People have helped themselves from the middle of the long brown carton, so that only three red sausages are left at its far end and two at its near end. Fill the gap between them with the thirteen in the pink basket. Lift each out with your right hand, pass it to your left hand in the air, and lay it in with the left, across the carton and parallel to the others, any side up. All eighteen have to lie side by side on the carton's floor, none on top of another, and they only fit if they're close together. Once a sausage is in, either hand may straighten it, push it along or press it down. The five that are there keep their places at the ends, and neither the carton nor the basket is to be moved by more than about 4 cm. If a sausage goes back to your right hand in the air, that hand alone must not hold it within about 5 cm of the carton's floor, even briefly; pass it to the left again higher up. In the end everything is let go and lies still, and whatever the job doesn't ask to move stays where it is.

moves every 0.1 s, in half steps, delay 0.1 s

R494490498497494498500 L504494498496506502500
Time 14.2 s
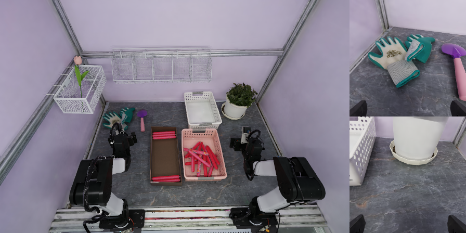C550 R595699380506535593600494496093 L426693380469533589595504531094

R490480497494488495500 L511488496495512504500
R474464488489476489500 L527478491489526507500
R459450481485464486500 L544466486487538510500
R448444472481456482500 L554466479482546514500
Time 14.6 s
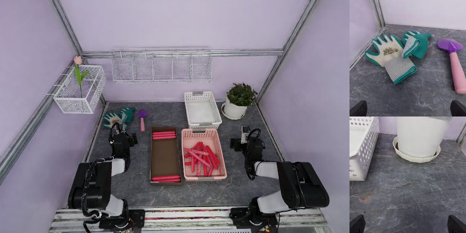C550 R593695378501539592599490503093 L429691379476537590597507523094

R441454462475452480500 L559474473478550516500
R442458460468448480500 L558472474475552516500
R445458460465448480500 L554468473473552515500
R445466460463446479500 L554466473473554515500
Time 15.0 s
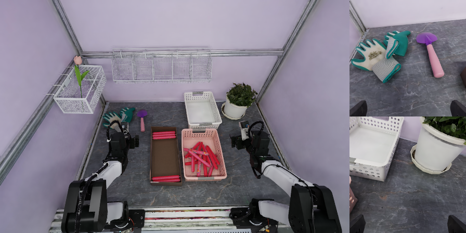C550 R586683376486547587595482525093 L436686375494544589599515499094

R443478456463446479500 L557470469473554515500
R433490450463446479500 L561486464471556515500
R424490451465446480500 L564494461471556515500
R414490451465444480500 L553494468471556515500
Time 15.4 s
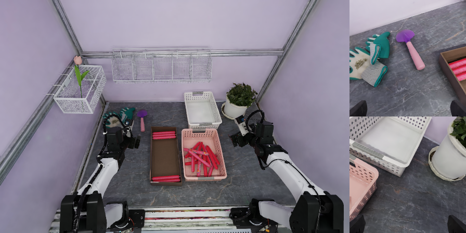C550 R579677372473560575585478548093 L444681372511555583594521473094

R414492451465444480500 L544486476473556515500
R423496450466446481500 L552486475475556513500
R429496447466448481500 L561498467475556513500
R438496449466448481500 L580508453472556513500
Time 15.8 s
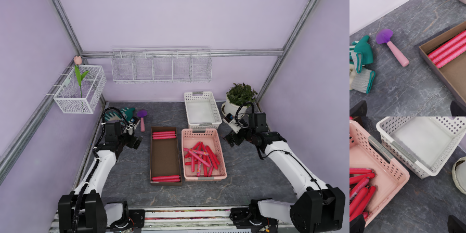C550 R566673368463574555565478573093 L450678369526567570581524447094

R443494453466448481500 L590508446472556513500
R450496453466448481500 L589502450473556512500
R457498451466446481500 L578500452473554512500
R466502443466446481500 L563500455473552512500
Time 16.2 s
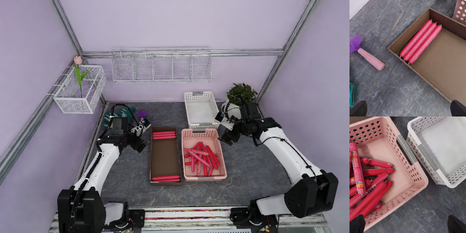C550 R560671366461583539547482586093 L462678364536576555565522427094

R474502436465446483500 L556500455470552512500
R478500437465446483500 L546500457470552512500
R479498443465446483500 L543500458471552511500
R477496464470454487500 L535500459473550509500
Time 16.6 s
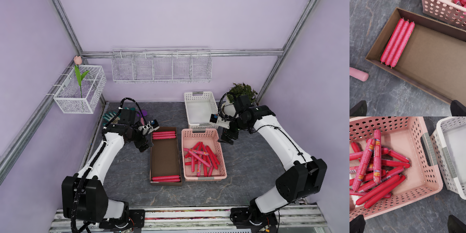C550 R556670363463591517522491597093 L469678361540585534541516410094

R479498478473466492500 L529500459474544508500
R483500486478476496500 L523498464478538506500
R487500485482482496500 L519498466483530502500
R486500482486486499500 L521498470479534504500
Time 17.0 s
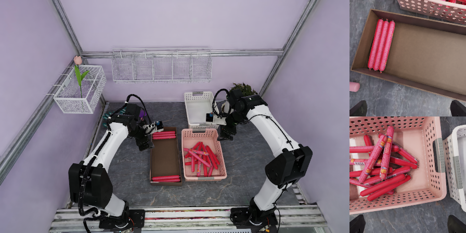C550 R555670365465593508512496599093 L471678360540589521527511404094

R486498482487490500500 L524494476476540504500
R489500481489492501500 L522494482480534502500
R491500483490494503500 L519496479482528501500
R492502481490494503500 L516496477483520499500
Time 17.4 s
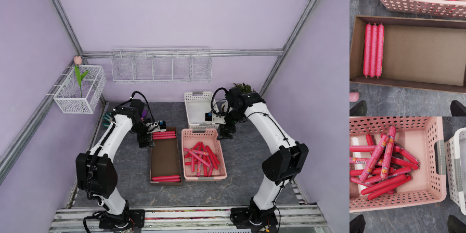C550 R554669365466594507510497599093 L473678360538592509511505401094

R491502483492494501500 L520492488486518499500
R491502483492494501500 L517496491487514497500
R491502483492494501500 L514498485488510499500
R492502484492496501500 L509498482490508497500
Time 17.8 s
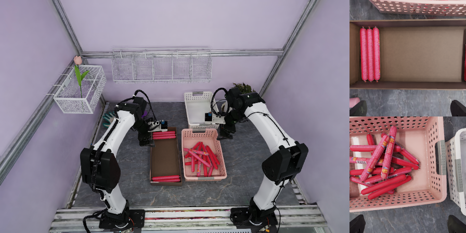C550 R554670364466594505509498600093 L475677361537593505506503400094

R494500488493498502500 L509496482490506497500
R495498494 L508496483492504497500
R495498496 L508496486492504497500
L507498488494502495500
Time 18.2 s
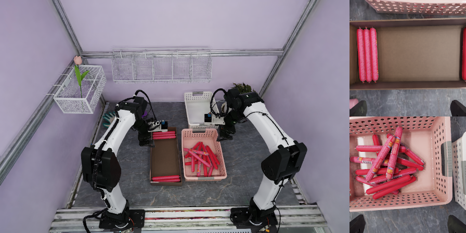C550 R553669363465594502508501600093 L475677360537593502505501400094

L507498491495502496500
L505498496
L504498498
hold
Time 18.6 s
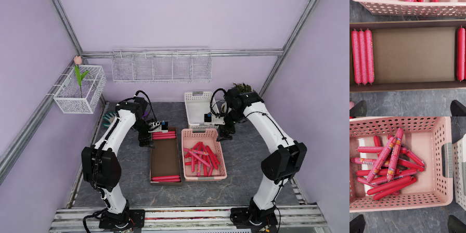C550 R553669363465594502508501600093 L475677359538592500504499400094

hold
hold
hold
R499508502501506498460
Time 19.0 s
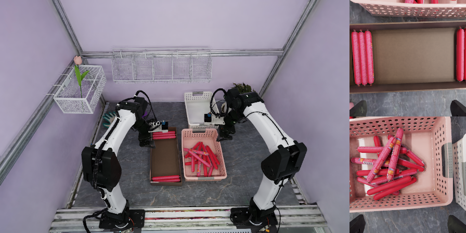C550 R553669363465594502508501600093 L476677359539592500504499400094

R496514502500512497460
R490532480498526493460
R488544460497540490480
R490544444501550486489
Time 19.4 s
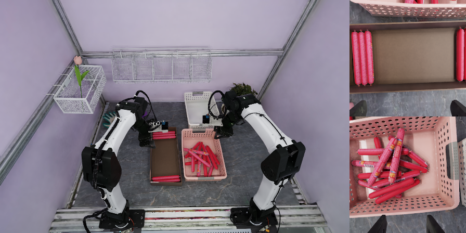C550 R550677357468595498516508598035 L476677359539592500504499400094

R492532445508554486500
R498512476513546490500
R500518477513548490500
R500530474511552489500
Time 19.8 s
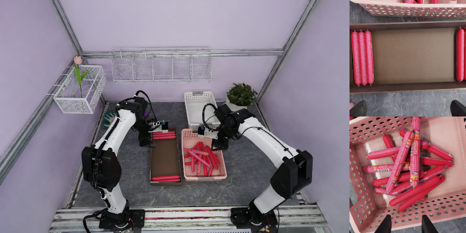C550 R547683348474597503535507593035 L476677359539592500504499400094

R502528474509544489500
R498524470510546490500
R497524472513550490500
R498522476512542491500
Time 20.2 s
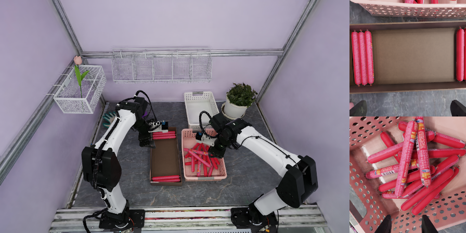C550 R545689339481598505550505586035 L476677359539592500504499400094

R499514489511536493500
R498508506512532497500
R494528518512526497500
R486548525510518497500
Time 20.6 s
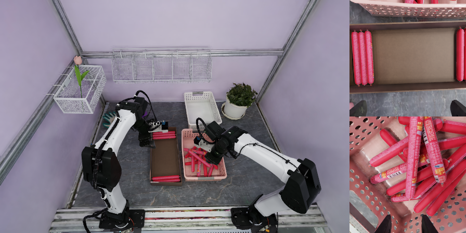C550 R543692336484598508559504581035 L476677359539592500504499400094

R488568531511512499500
R489586534510510497500
R493584528510506497500
R494568523513506500500
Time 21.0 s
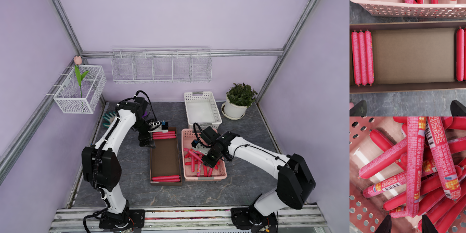C550 R542705338486599507562504579035 L476677359539592500504499400094

R498556519514506501500
R503536515514506501500
R507520513513506500500
R505510514512504501500
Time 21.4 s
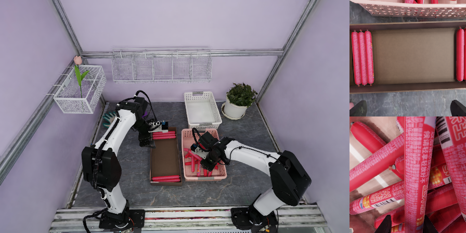C550 R542711338485598509562502578035 L476677359539592500504499400094

R504506511510504500500
R504504511508504499500
R506504512508504499500
R506504512508504499500
R506504512508504499500
R504504511508504499475
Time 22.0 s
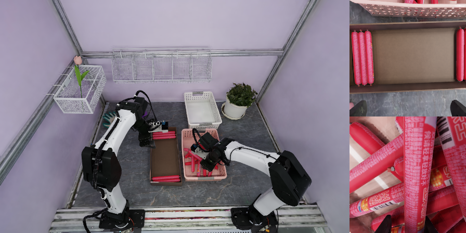C550 R542711338485598509562502578035 L476677359539592500504499400094

R504504511508504499475
R508506509507502498485
R511510506505500496494 L502500501
R511498506505502496495 L508498499498494496460
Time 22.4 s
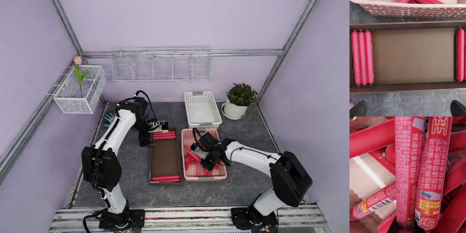C550 R541710338483598511563503577016 L476677359539592500504499400085

R511486506504502498495 L516498495495488494460
R510458503502510504505 L529496489490478487460
R513428500499516512500 L538494484486470482477
R511414499499518514500 L539490485488470480486
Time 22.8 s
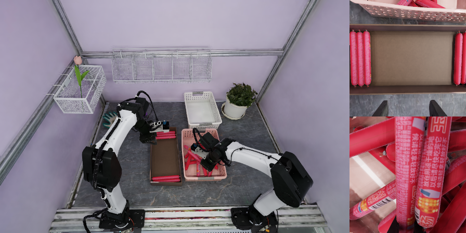C550 R542709337483598510564503577016 L478678357540591499511494401035

R502394497497524523500 L557480486490466477500
R497392488495530529500 L574474487488464476500
R498408483492528527500 L573476488490466477500
R488428486488528529500 L578474487488464476500
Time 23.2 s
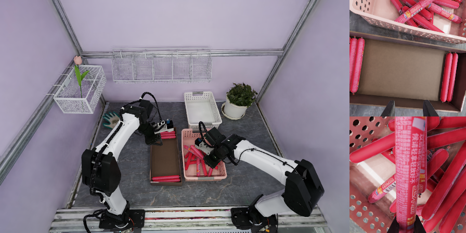C550 R542696336474596512571511569016 L487676354547588500524487404033

R478446493488530529500 L581476487487462475500
R474458498489528530500 L579478486488464476500
R455456508490532535500 L584474487487460472500
R438450520494536541500 L586472491485454471500
